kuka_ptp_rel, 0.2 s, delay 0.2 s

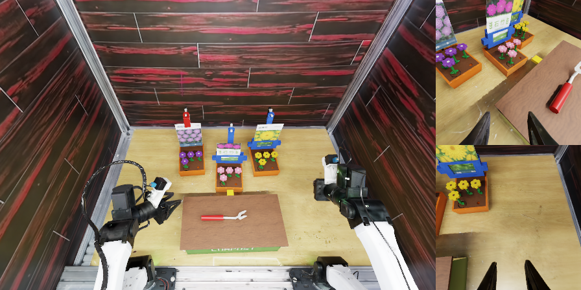R joints 0 51 52 -47 1 1, 265 -305 228, 71 -1 -71, -1 -100 1, 33. L joints 7 39 32 -34 48 27, 221 210 196, 59 -67 -45, -70 -70 11, 43. Camera -116 53 914, 63 0 -78, 0 -100 0

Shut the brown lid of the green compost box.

R: GRIP(32.4)
L: PTP_REL {A1 -0.67, A2 0.61, A3 2.49, A4 -1.26, A5 -8.14, A6 -3.17}
L: GRIP(44.1)
